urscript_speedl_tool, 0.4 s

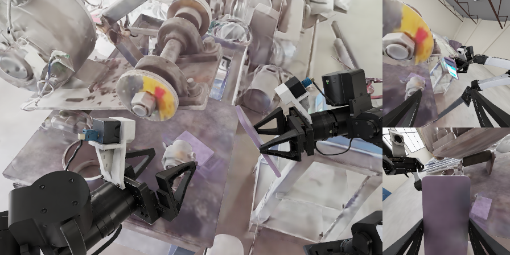R 185 435 361, -95 31 -9, 2 34 94, 76. L -7 367 246, 66 10 75, 70 -44 -56, 93. Camera 666, 6 75 66, 100 -8 0

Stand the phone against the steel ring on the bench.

speedl(in_tool([0.034, -0.096, 0.051, 0.29, 0.12, -0.07]), a=5) # right
rq_move(92) # right
speedl(in_tool([0.001, 0.066, -0.002, -0.31, 0.06, 0.10]), a=5) # left
rq_move(4) # left
